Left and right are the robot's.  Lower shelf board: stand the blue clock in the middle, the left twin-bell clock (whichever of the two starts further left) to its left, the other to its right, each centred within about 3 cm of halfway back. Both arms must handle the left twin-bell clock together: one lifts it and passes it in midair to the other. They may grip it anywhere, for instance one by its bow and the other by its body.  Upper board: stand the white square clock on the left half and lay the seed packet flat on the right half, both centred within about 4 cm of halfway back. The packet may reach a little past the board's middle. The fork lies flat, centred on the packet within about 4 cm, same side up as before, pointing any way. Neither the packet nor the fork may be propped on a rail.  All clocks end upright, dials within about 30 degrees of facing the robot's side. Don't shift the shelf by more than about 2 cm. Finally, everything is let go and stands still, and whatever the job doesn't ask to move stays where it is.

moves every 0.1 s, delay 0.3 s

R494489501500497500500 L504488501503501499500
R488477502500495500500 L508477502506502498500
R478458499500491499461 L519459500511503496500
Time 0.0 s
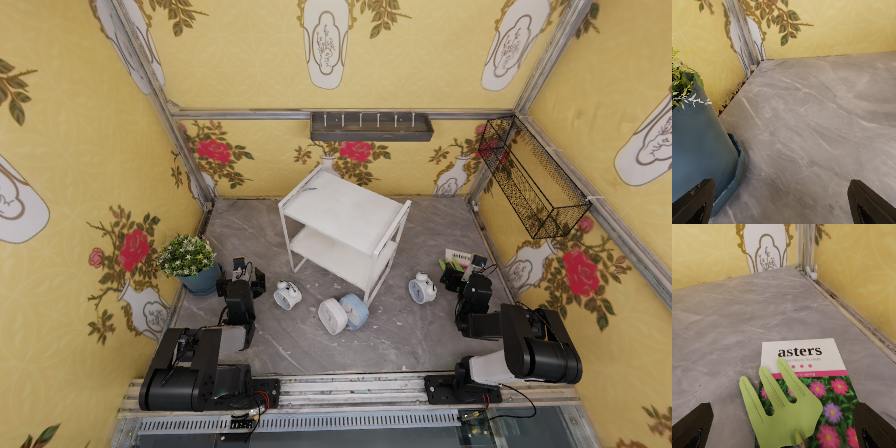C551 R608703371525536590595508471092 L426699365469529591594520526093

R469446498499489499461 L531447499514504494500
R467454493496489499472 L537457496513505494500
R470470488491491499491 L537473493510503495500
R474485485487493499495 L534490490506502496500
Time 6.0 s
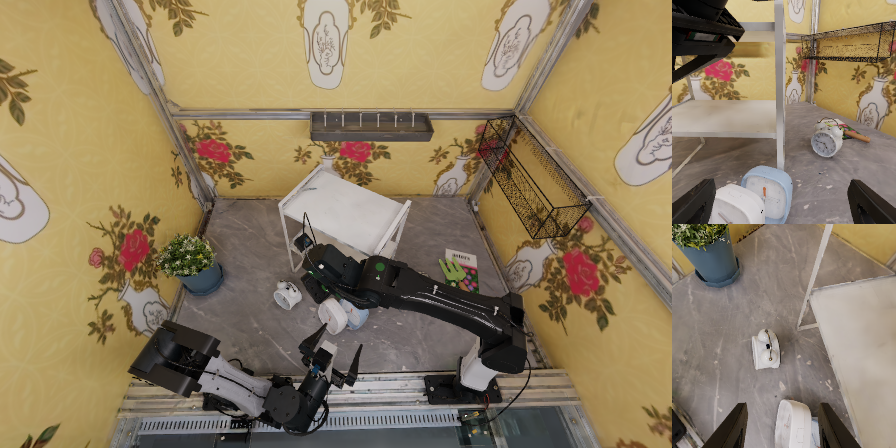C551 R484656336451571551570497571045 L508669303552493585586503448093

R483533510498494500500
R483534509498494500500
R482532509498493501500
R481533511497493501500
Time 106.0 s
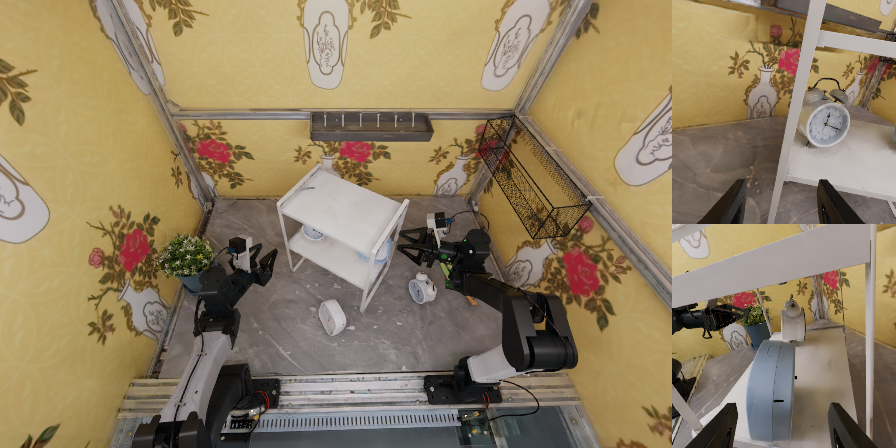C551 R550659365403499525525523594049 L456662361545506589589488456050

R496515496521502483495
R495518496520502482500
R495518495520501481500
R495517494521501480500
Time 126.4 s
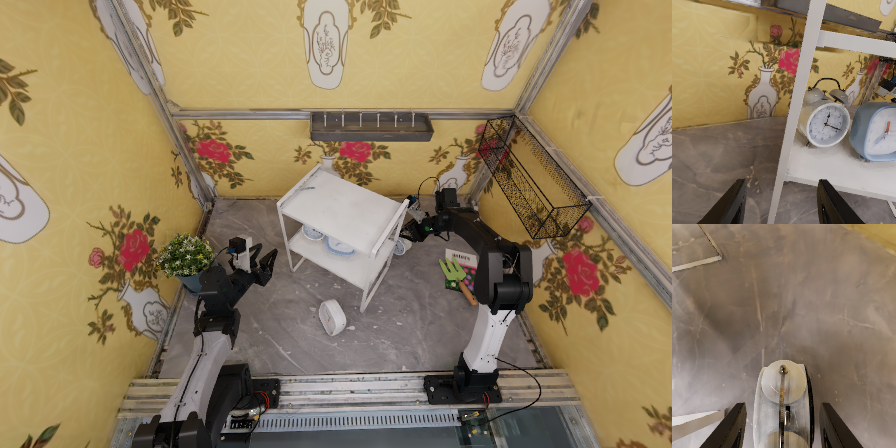C551 R560694403441572536564515576047 L456662361545506589589488456050

hold
hold
R499498500
hold
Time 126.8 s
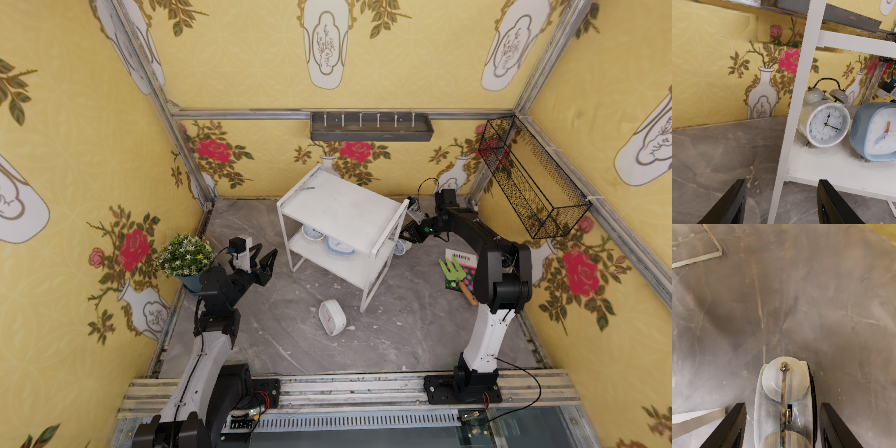C551 R560695402441573535564516575047 L456662361545506589589488456050

R499498501
R499498501
R499498501
R499498501
R499498501
R499498501
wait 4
R506488497501500500500
R513476494503500501500
R521466489
R527457485503500500500
R528464481507501504540
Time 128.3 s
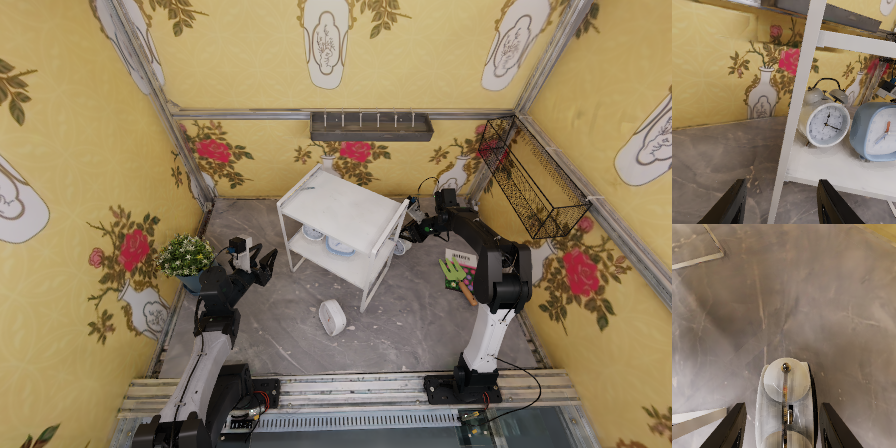C551 R560694402440573534563516576047 L456662361545506589589488456050

R524477478511501508540
R517499475513502513526
R513512481516503516506
R510515489521503518500
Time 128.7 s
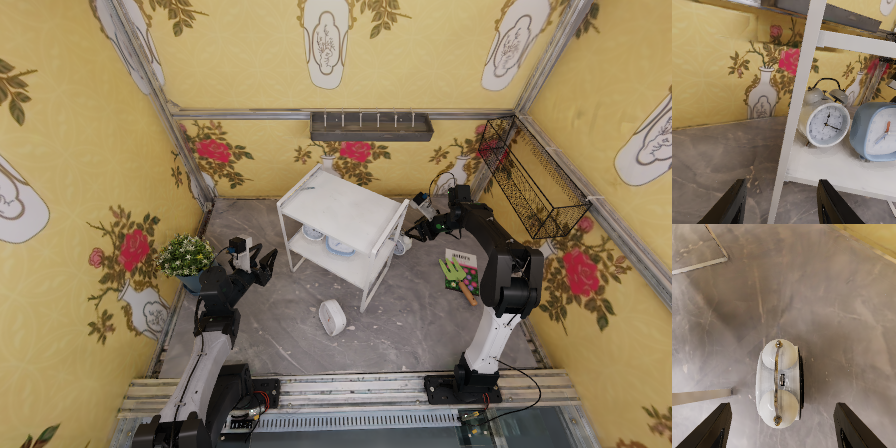C551 R567687399439571536564516576076 L456662361545506589589488456050

R509509495526503518500
R508507500527503518500
R506504503527503517500
R505500506523502514500
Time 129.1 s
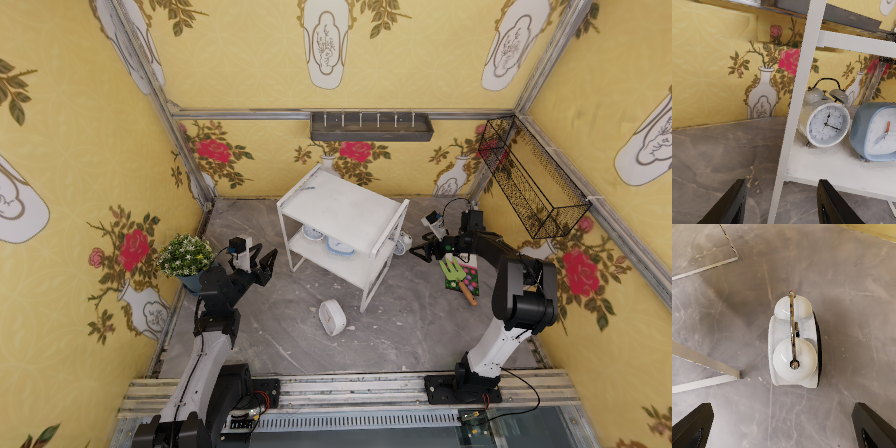C551 R573697389431558543564521574091 L456662361545506589589488456050

R505503504521502513500
R506502502519502511500
R506501499518503510500
R505496499516503508500
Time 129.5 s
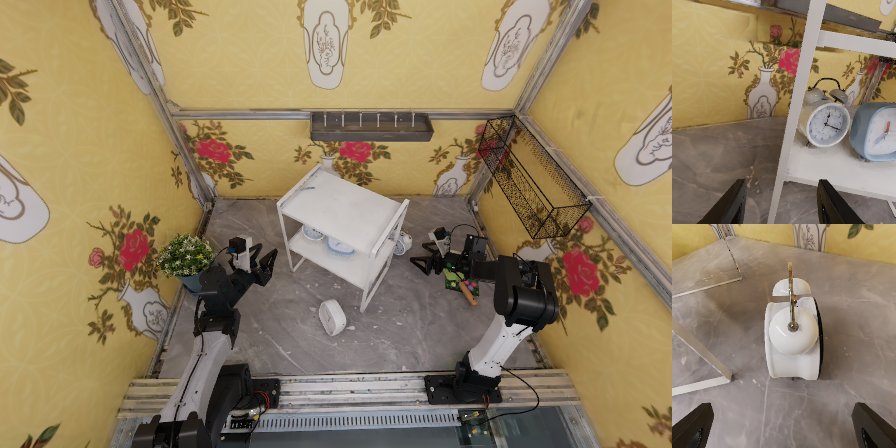C551 R575705386424538554563519575091 L456662361545506589589488456050

R505493499515502506500
R505491499514502505500
R506493498512502505500
R505497496509503505500
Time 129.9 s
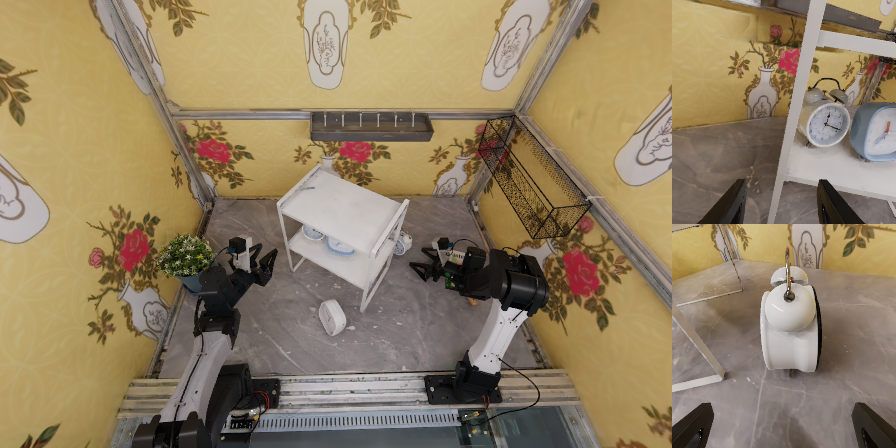C551 R576710385422523558562518576091 L456662361545506589589488456050

R504495496507503504500
R504491499506503501500
R505487501506503500500
R505490501504503500500
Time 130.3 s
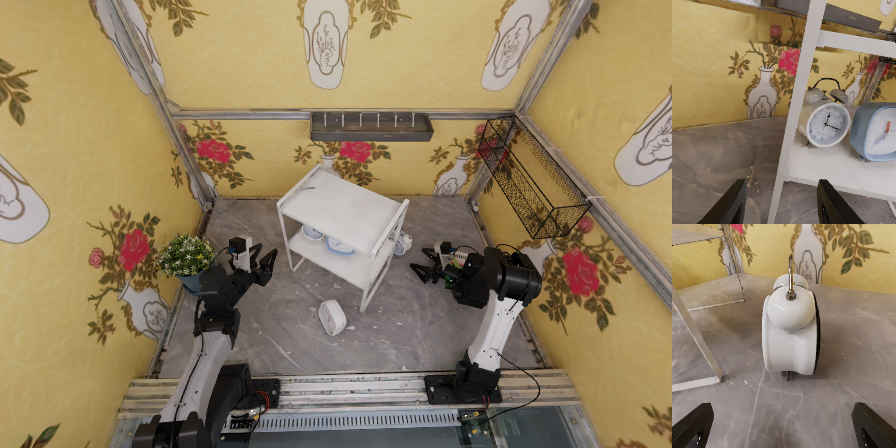C551 R576711384421514560561514578091 L456662361545506589589488456050

R505491501503503500500
R505493500502503500500
R505494500501503500500
R505494500501503500500
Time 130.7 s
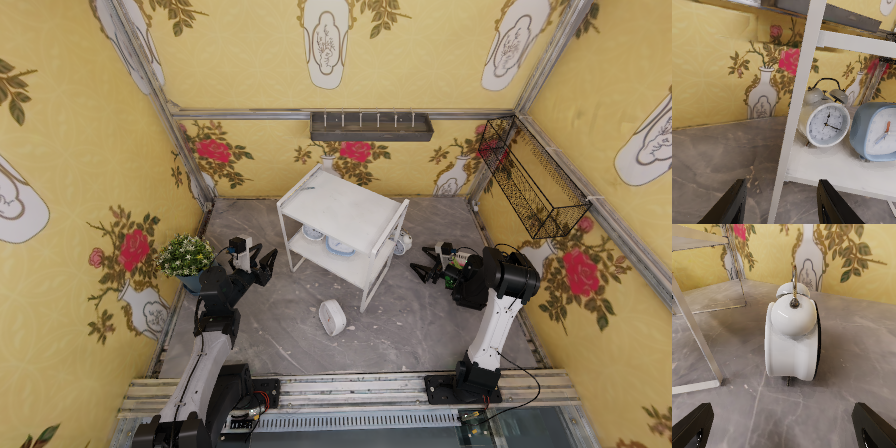C551 R576710384421511560561511578091 L456662361545506589589488456050

R505494500501503500500
R505494500501503500500
R505494501501504500500
R504494500501503500500
R503494501502503500500
R503494501502503499500
R503494501502503499500
